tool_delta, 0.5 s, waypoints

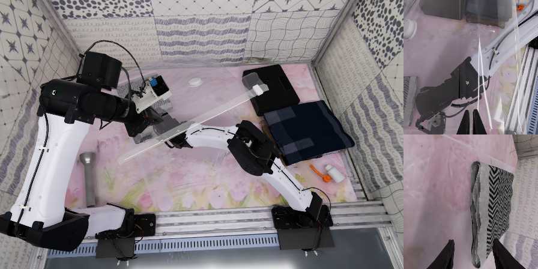R -202 788 487, -54 58 61, -26 -80 53, 43. L -120 510 325, 59 76 27, 43 -1 -90, 3. Camera 842, -1 88 48, 100 1 0

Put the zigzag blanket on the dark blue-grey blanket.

R481518572498497498501 L500500500500500500497
